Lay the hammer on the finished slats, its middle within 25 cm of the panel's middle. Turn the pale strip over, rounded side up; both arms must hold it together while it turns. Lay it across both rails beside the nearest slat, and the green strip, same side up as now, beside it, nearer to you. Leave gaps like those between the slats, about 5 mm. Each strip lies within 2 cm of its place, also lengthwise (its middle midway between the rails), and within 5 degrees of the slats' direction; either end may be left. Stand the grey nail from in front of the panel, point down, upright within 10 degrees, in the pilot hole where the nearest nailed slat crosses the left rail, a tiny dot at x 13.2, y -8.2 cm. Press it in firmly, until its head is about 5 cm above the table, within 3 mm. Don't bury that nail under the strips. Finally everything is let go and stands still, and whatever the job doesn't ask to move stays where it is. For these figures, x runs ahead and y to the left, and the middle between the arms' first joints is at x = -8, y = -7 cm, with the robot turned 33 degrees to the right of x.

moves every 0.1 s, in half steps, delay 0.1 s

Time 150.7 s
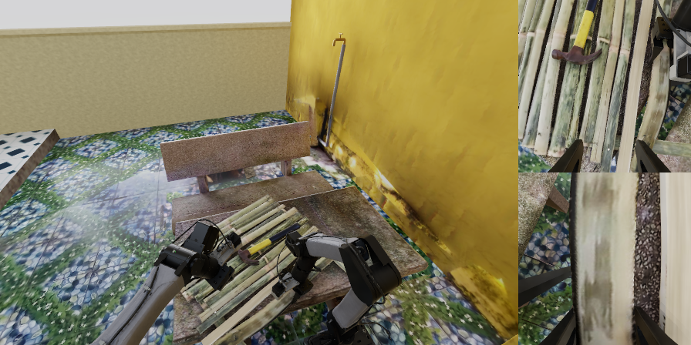C536 R527720360466591475437498577051 L477675357535585539574500433051

R502502484494502499490
R502502484494502499490
R502502484494502499490
R502502484494502499490
R502502484494502499490
R502502484494502499490
R501500488
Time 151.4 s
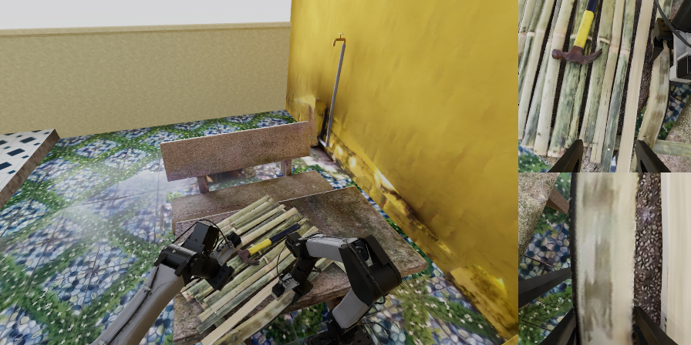C536 R527721360466590474437498577051 L477675357535585539574500433051

R503498490
R503498492
R503498492
R503498492
R503498492
R503498492
R503498492
R503498492
R503498494
R501496494
R500498496
R500496496
R501498494
R500498496
R502496496
R502496496
R500490496
R501486494
R500474496
R500464498
R497464506498494500490
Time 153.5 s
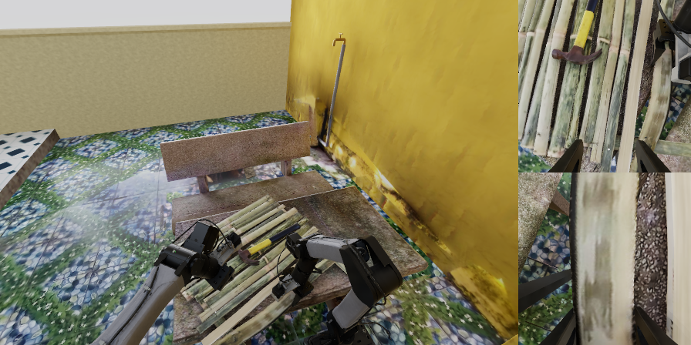C536 R527720358466590473437500578051 L477675357535585539574500433051

R494468515500492502490
R492476521502488502490
R494486519500486500490
R496498516500486500490
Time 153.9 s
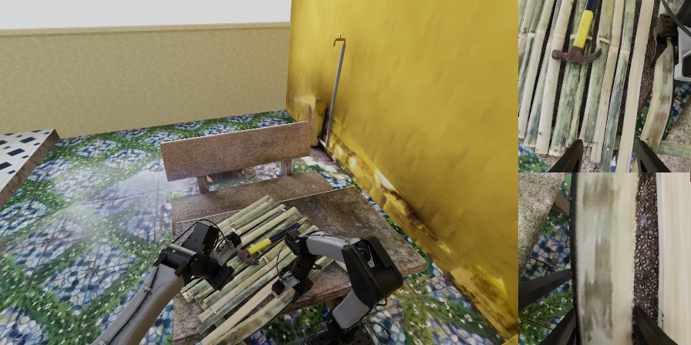C536 R527717360467590472436500577051 L477675357535585539574500433051

R499504514500488500490
R499502512502490500490
R499506512502492502490
R497508514504492502490
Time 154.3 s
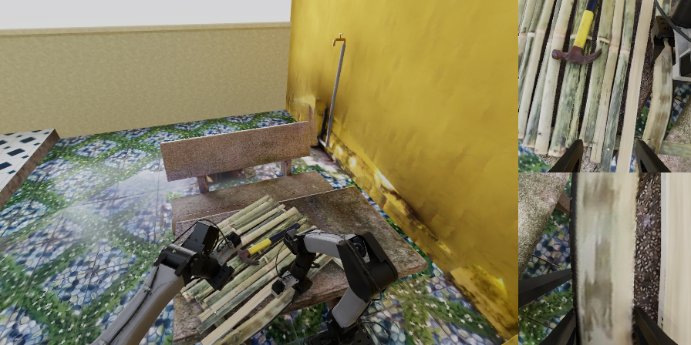C536 R527718360468590469434502575051 L477675357535585539574500433051

R497512514504494502490
R497512514506494503490
R497514514506494503490
R497512512504494502490
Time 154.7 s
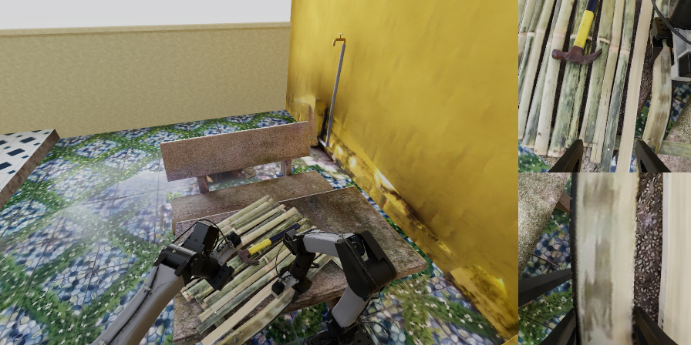C536 R527719360469590469433502574051 L477675357535585539574500433051

R497510512504494502490
R497506512504494502490
R497504512506496503490
R497504512504496502490
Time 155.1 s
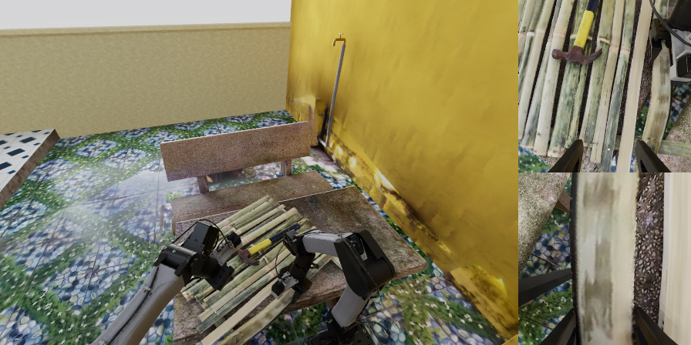C536 R526720360469590469433502574051 L477675357535585539574500433051

R497504510504496502490
R497504510504496502490
R497504510504496502490
R497504510504496502490
R497504510504496502490
R499504510504496500490
R499504508
R499502508
R499500508
